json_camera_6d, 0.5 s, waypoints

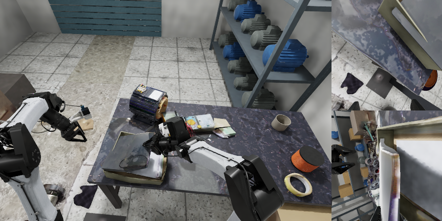R -85 152 753, -83 16 53, 48 69 54, 14. L -383 120 801, 49 60 63, 53 37 -76, 60. Camera 801, 2 -67 -74
{"right": {"position": [-0.085, 0.152, 0.753], "rotation": [0.276, -0.708, 0.650, 0.481, 0.687, 0.545], "gripper": 0.014}, "left": {"position": [-0.383, 0.120, 0.801], "rotation": [0.691, -0.710, 0.135, 0.531, 0.372, -0.761], "gripper": 0.060}}

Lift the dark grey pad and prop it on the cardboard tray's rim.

{"right": {"position": [-0.137, 0.153, 0.786], "rotation": [0.314, -0.740, 0.594, 0.416, 0.670, 0.615], "gripper": 0.000}, "left": {"position": [-0.392, 0.101, 0.783], "rotation": [0.458, -0.851, 0.256, 0.752, 0.218, -0.622], "gripper": 0.047}}
